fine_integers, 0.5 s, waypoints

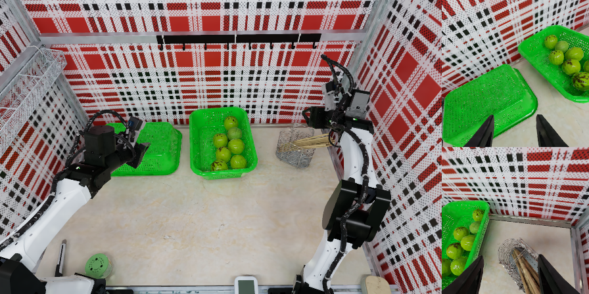R 530 -390 294, 83 28 -49, 21 -96 -19, 60. L 410 192 287, 85 -27 -46, -41 -88 -25, 45. Camera -125 -70 903, 64 0 -77, -1 -100 -1
52971,-39013,29436,-24946,-1314,-14078,5957,40960,19249,28729,25572,-7718,16269,4486

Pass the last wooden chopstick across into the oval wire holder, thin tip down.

39665,-35712,33380,-26331,-187,-16157,6044,40956,19248,28735,25572,-7718,16270,4480
